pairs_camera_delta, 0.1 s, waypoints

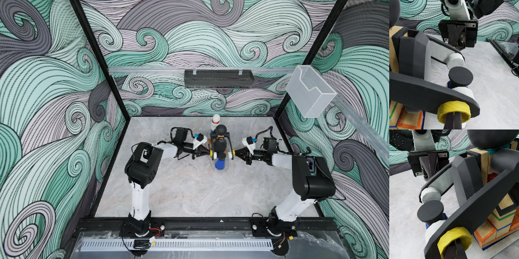R 225 130 881, -94 -6 33, 30 -57 77, 0. L 78 129 878, 97 22 13, -4 63 -78, 0. Camera 869, 0 -66 -75

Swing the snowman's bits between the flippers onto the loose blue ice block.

R: position x=-3 y=+3 z=+5 rotation rx=-0.8 ry=-0.2 rz=-0.3 | L: position x=+3 y=+4 z=+6 rotation rx=-0.5 ry=-0.5 rz=+0.4
